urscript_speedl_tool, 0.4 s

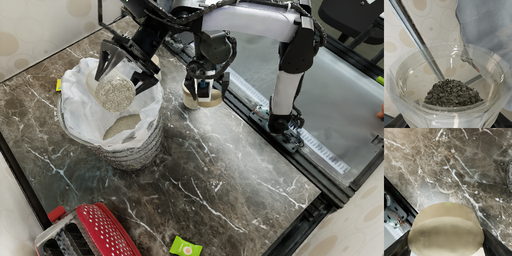R 50 627 432, 11 90 -42, -98 16 8, 84. L -162 420 312, -54 30 -78, 48 88 1, 78. Camera 792, 0 89 45, 100 0 0

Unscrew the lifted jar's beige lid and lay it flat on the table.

speedl(in_tool([0.014, 0.023, 0.138, -0.12, -0.40, -0.22]), a=5) # right
rq_move(64) # right
speedl(in_tool([0.000, 0.000, 0.000, 0.00, -0.01, 0.89]), a=5) # left
rq_move(81) # left
